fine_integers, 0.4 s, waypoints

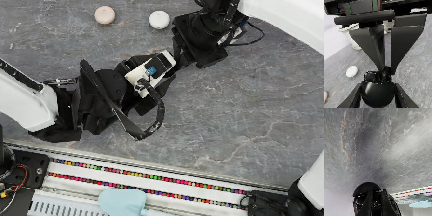R 240 -33 108, -3 35 -94, -77 -61 -20, 15. L 224 6 97, 82 -52 -25, -57 -72 -38, 49. Camera -148 -61 695, 43 8 -90, 17 -99 0
24029,-3333,10833,-25572,11890,2512,1529,22421,552,9721,21352,-11206,18581,4895

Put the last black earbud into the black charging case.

24149,-2887,11392,-25588,11906,2360,1194,22420,556,9708,21344,-11196,18588,641
